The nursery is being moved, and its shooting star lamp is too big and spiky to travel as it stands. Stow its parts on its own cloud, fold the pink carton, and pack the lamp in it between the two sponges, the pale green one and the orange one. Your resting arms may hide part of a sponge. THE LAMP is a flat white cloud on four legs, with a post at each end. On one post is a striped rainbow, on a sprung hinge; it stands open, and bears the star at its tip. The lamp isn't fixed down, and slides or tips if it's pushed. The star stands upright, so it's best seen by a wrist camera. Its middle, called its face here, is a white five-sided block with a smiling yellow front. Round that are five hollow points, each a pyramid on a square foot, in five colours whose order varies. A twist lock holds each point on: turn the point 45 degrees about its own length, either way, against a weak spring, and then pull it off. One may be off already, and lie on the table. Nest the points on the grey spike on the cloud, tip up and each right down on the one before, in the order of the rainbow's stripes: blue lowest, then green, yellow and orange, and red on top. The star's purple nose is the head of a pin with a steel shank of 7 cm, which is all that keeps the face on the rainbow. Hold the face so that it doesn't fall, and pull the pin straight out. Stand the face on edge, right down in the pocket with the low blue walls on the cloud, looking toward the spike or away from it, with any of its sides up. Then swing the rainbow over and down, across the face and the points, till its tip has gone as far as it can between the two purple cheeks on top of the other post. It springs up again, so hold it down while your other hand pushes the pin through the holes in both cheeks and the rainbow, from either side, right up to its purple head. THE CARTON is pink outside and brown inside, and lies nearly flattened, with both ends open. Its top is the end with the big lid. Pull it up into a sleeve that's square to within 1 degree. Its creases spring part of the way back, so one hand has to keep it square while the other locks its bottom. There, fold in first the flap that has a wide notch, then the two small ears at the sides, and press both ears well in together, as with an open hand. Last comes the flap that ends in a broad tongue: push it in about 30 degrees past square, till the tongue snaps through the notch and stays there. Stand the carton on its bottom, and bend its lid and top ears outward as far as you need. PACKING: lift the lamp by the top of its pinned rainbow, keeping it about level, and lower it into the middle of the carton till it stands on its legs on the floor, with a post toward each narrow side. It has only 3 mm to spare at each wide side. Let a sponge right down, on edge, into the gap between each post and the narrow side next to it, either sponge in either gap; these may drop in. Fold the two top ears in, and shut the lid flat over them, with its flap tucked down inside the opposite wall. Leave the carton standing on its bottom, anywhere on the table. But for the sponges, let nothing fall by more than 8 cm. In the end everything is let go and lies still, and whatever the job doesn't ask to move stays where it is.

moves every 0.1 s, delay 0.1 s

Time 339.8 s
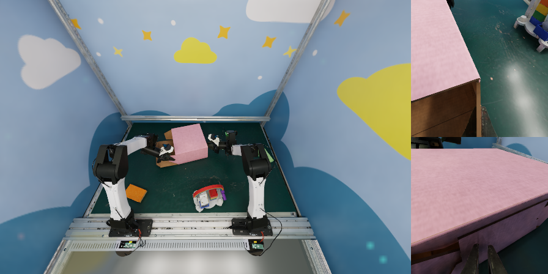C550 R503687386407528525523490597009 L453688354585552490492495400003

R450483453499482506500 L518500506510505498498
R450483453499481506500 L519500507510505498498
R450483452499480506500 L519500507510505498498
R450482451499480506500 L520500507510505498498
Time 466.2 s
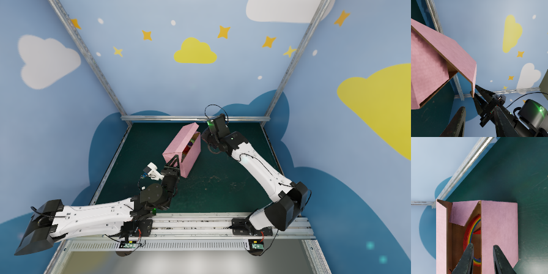C550 R502637363464567565569566470021 L470628327514497599507400496033

L502504501
L502504501
L502504501
L502504501
L502504501
L501504500
L501503500
L500503500
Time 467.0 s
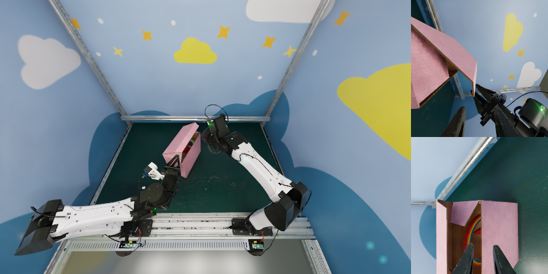C550 R502637363464567565569566470021 L471629327515498599508400496033

L500502500
L499502500
L499502500
L499502500
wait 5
L501504510499499500500
L503507518498500500500
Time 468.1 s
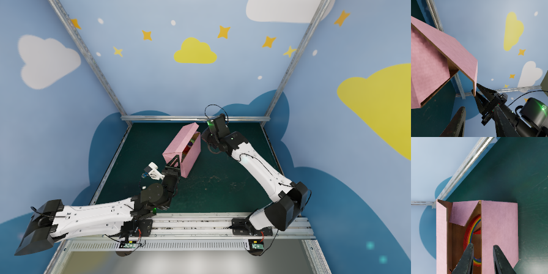C550 R502637363464567565569566470021 L471629328515498599508400497033

L504506517
L508502515
L508497514
L507496515499501498500
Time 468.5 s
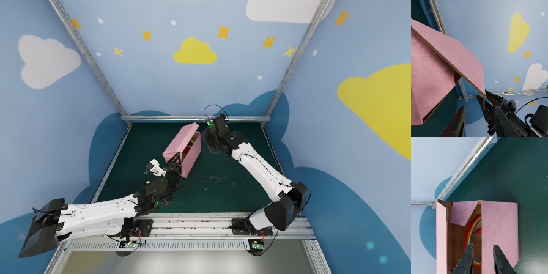C550 R502637363464567565569566470021 L471632335514501599510401499033

L506496510
L506495508
L505496507
L504497509
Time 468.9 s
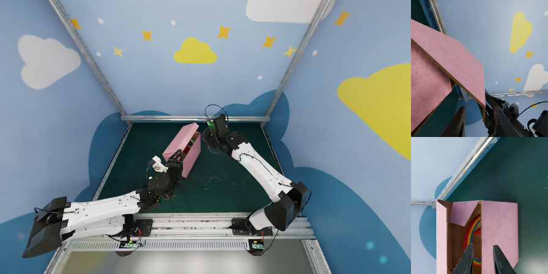C550 R502637363464567565569566470021 L472632337514502599509400500033

L505496509
L505496509
L504495508
L503494505
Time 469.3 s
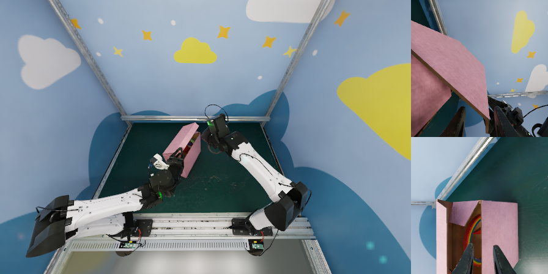C550 R502637363464567565569566470021 L472633340514503599510401501033

L503493502
L503493501
L503494501
L502494501
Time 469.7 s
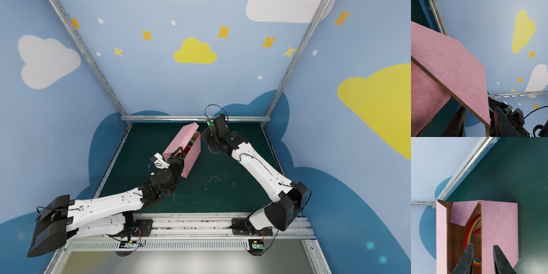C550 R502637363464567565569566470021 L473632341515502599510401501033

L502494501
L502494501
L502494501
L502494501
L502494501
L502494501
L501494500
L500495500
L500497500
L500497500
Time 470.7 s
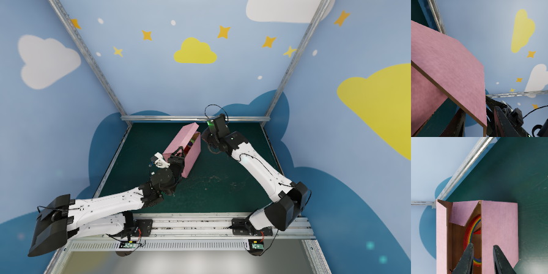C550 R502637363464567565569566470021 L473632341515502599510400501033

L500497500
L500497500
L500497500
L500497500
L500497500
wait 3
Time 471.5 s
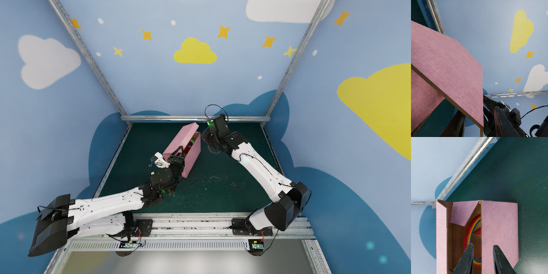C550 R502637363464567565569566470021 L473631341515501599508400500033

hold
hold
L499501500500500500467
L499501500500500500467
L500501499500500501487
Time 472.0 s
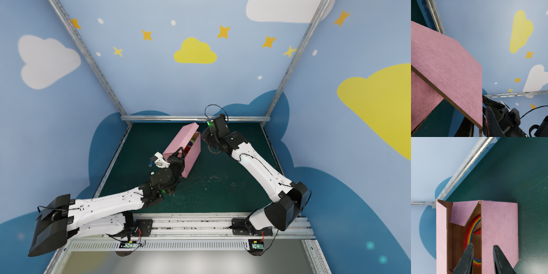C550 R502637363464567565569566470021 L473630341515500599506400499003

L499504500500500503500
L499504500500500503500
L499504499500500503500
L499504499500500503498
L499504500500500503498
L499504500500500503498
L499504500500500503498
L499505499501500506498
L500506499502500510498
L500508499504500515498
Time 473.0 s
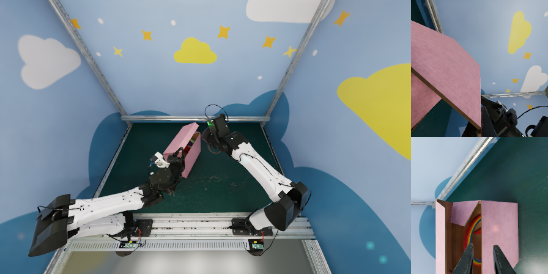C550 R502637363464567565569566470021 L473630341515500599507400499003

L501510498506500519498
L501511498507500521498
L501512498507500523498
L501512498508500523498
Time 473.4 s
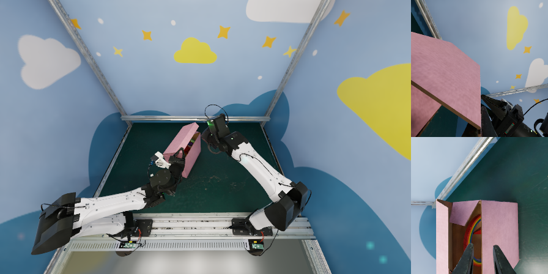C550 R502637363464567565569566470021 L474632341515495599524403491003

L501512498508501523498
L500513498508501523498
L500512498508501523498
L500512499508501523498
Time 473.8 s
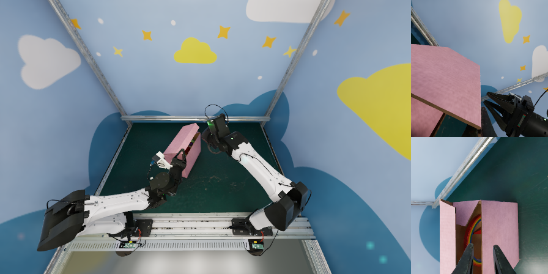C550 R502637363464567565569566470021 L475633340517491598539409485003

L500512499507501524498
L500512499507501524498
L499513499508500524498
L500513499508500525498
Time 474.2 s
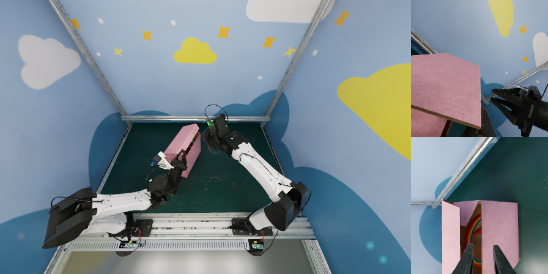C550 R502637363464567565569566470021 L475635340519486597555419478003

L500513499508500524498
L499512499508501524498
L498512499508500525498
L498512500508500525498
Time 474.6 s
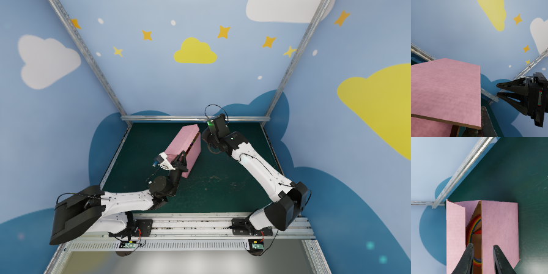C550 R502637363464567565569566470021 L476637340522482596569433472003

L498513499508500524498
L498513499508500524498
L498512500508500524498
L498512500507500524498
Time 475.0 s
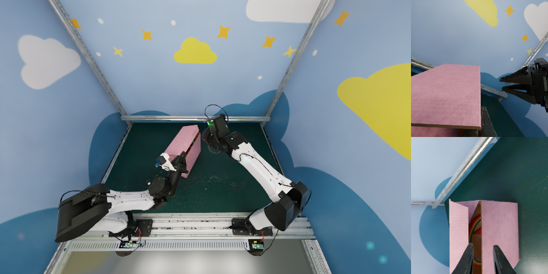C550 R502637363464567565569566470021 L476639340525479594580450467003

L497512500507500524498
L498513500507500524498
L498514500508500525498
L498513499505500520498
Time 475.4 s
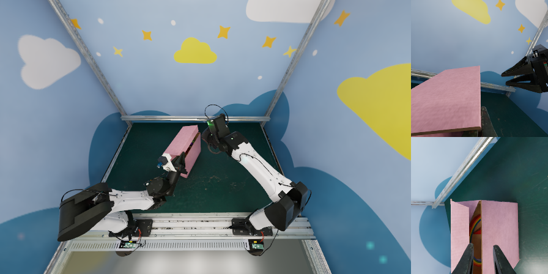C550 R502637363464567565569566470021 L475640340529477593588468464003

L498511499503500514498
L499511500501500510498
L499511499500500508498
L499511499500500508498
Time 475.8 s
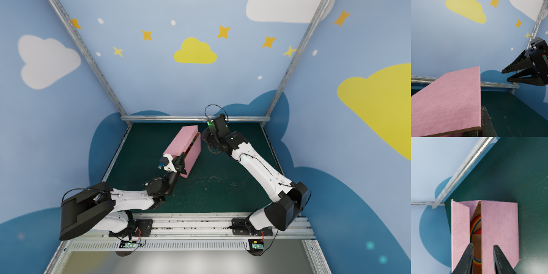C550 R502637363464567565569566470021 L475641340531476592589473464003

L499511499500500508498
L499511499500500508498
L499511499500500508498
L499511499500500508498
L499511499500500507498
L499510500499500507498
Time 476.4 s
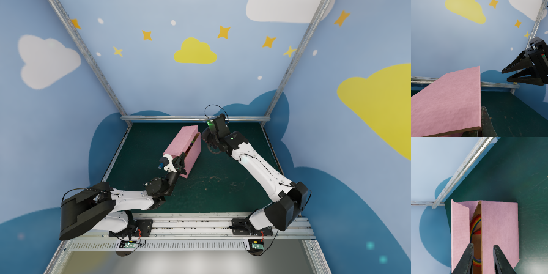C550 R502637363464567565569566470021 L475641340531476592589475463003

L500510501499500507498
L500511501498500506498
L500510501498500506498
L500511501498500506498
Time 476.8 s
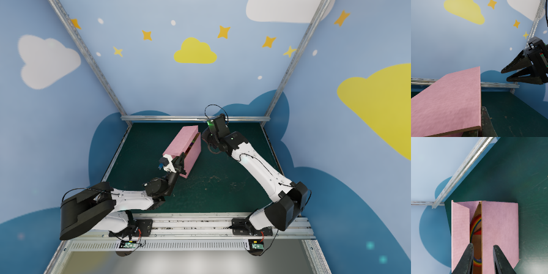C550 R502637363464567565569566470021 L475641340532475592589476462003

L500511501498499506498
R490500504500501499500 L500511501498499506498
R479499508 L500511501498499505498
R470497512501502498500 L500511501498499505498
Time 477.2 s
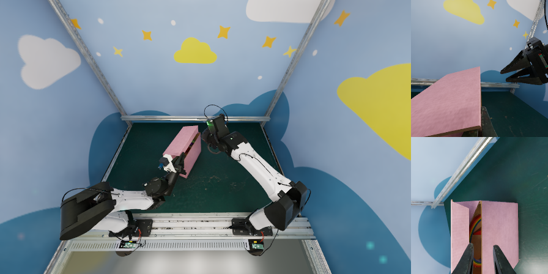C550 R499639364465568564570564470021 L475641340532475591589476462003

R471491513502502498500 L500510501498499505498
R484489509502503499500 L500511501498499505498
R490490508502504499500 L500511501498499505498
R492492506501504499500 L500511501498499505498
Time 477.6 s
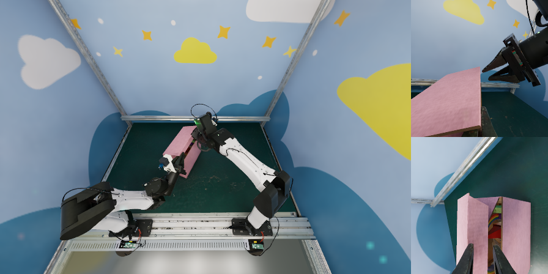C550 R490638367465568565571564471021 L475640340532475591589476462003

R492493506500503499500 L500511501497499505498
R491495504 L500511501497499505498
R492498503 L500511501497500505498
R495498502 L500511501497500505498
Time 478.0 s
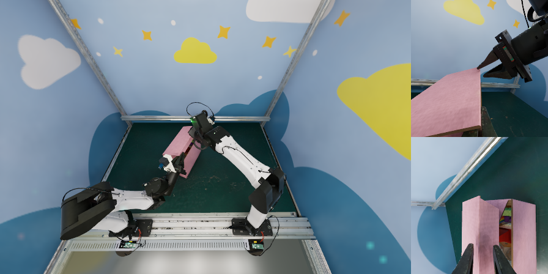C550 R486638369467568566571563471021 L475640340532475591590476462003

R497499501 L500511500497500505498
R498500501 L500511500497500505498
R498500501 L500511500497500505498
R498502501 L500511501497500505498
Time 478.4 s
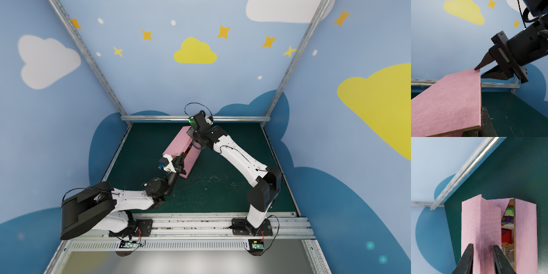C550 R486639370468568566572563470021 L475640340532475591590476462003

R498505501 L500511501497500505498
R498506501 L501511500497500505498
R498506501 L501511501497500505498
R498505501 L501510501497500505498
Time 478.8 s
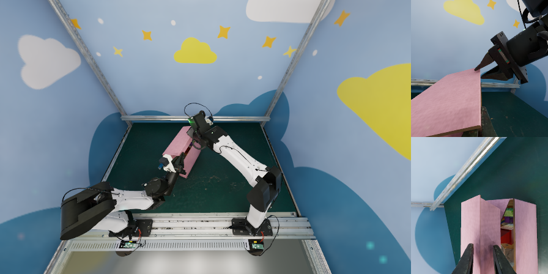C550 R486639370468568566572563470021 L475640340532475591590477462003

R498505501 L501511500497500505498
R498505501 L501511500497500505498
R498505501 L501511500497500505498
R498505501 L501511500497500505498
R498505500 L501510500497500505498
R498505500 L501510500497500504498
R498504500 L502510500497500504498
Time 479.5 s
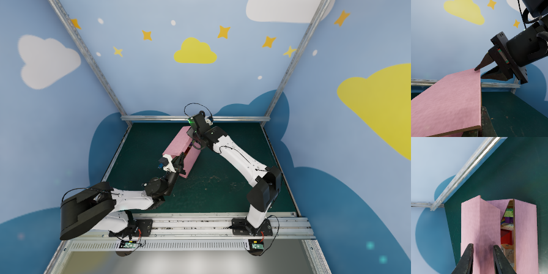C550 R485639370468568566571563470021 L474641340532475591590477462003

R498504500 L502510500497500504498
R499504500 L502510500497500504498
R499504500 L502510500497500504514
R499505500 L502510500497500504514
R499505500 L502510501497500504511
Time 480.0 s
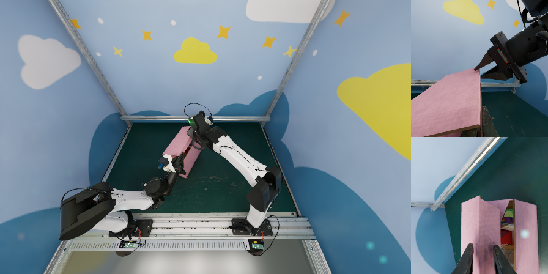C550 R485639370468567567571563470021 L475641339533475591590480462015

R499505499 L500509503497499501500
R499505499 L500508503497499500500
R499505499 L500508503496499499500
R499505499 L500508503496499499500
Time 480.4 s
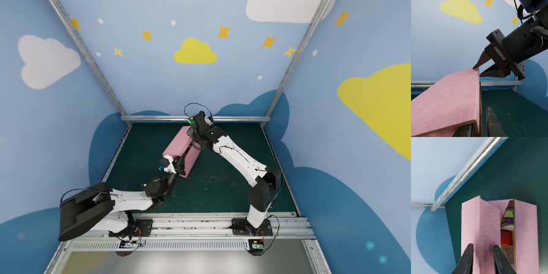C550 R485639370468567567571564470021 L475641339533476591591482462015

R499505499 L500508503496499499500
R499505499 L496509492496499499500
R499505499 L492510480496499498500
R499504499 L488511473496499498500
R499504499 L488505473498499496500
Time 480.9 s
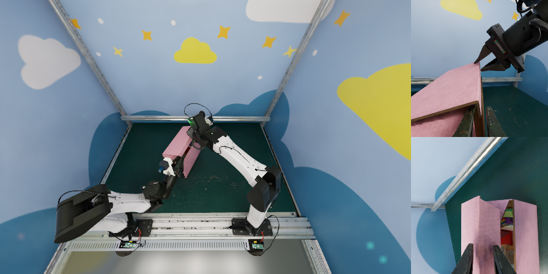C550 R485639370468567567571564470021 L473646334535480592591485462015

R499504499 L489496481499498495493
R499504499 L490489488499499494493
R500507498500499502500 L492483494497500494500
R500509498502499505500 L493477497496501494500
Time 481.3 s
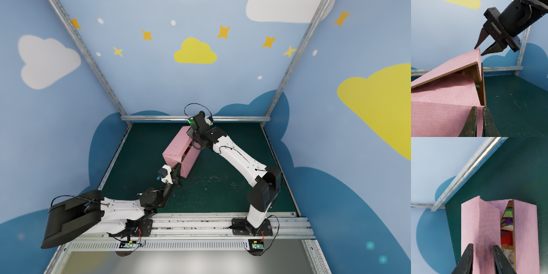C550 R485640370468567567571564470022 L470650329535487593592490463007

R501510497503499508500 L496477500494502495500
R500502498504499511500 L499480503491503497500
R499494499506498513500 L503480505490504498500
R498489498507498514500 L504479506490505499500
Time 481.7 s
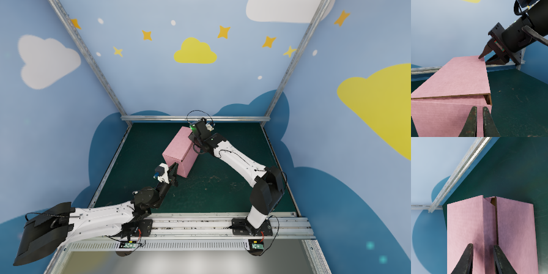C550 R487648370465563569566569471022 L467647329537497593593494463007

R497491498507497514500 L504480506489506500500
R497494498506497514500 L504480505488506500500
R497497498505497513500 L504477505487506500500
R497500498504497513500 L504475505486506500500
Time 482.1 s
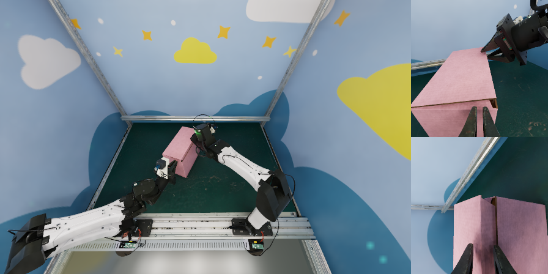C550 R487648370458553573557578476022 L467646331539515591592500460007

R496500498502497509500 L502473505485507501500
R496500498500497505500 L501472505484507502500
R497501498499497502500 L501472504485507502500
R497501498498497501500 L503473503486506502500
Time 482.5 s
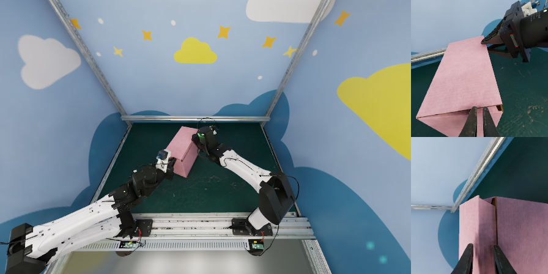C550 R487648370455549574553582478022 L465643333541533585590503456007

R497501498499497501500 L504477502488506501500
R497501497498497501500 L504477503489505500500
R498501497498498501500 L503474504491504499500
R498501498 L504469505493504499500
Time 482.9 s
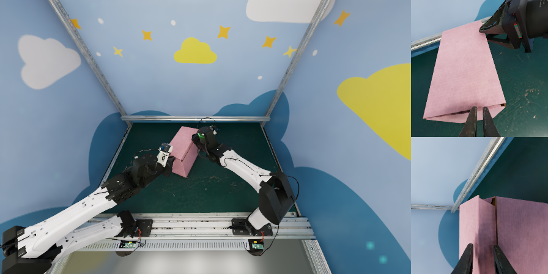C550 R487648370455549574553582478022 L464643333540552576587504451007

R498501498 L505468505495503498500
R498501498 L506470505499502496500
R499501498 L506473504502501493500
R499501498 L506474505504500492500
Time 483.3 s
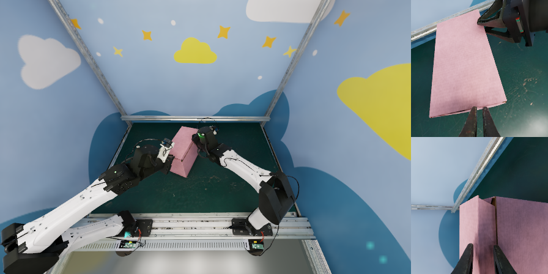C550 R487648370455549574553582477022 L463643333539562568585506447007

R499501498 L507470507506499490500
R498501498 L508468509508498489500
R498501498 L509466510508497488500
R499501498 L509466511508497488500
